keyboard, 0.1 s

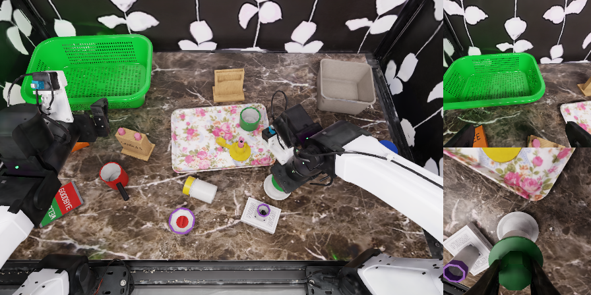R 163 625 235, -8 99 14, 85 0 53, 30. L -296 479 348, 0 33 94, 100 0 0, 93. Camera 719, 1 89 45, 100 -1 0

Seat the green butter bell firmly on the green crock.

R> x12
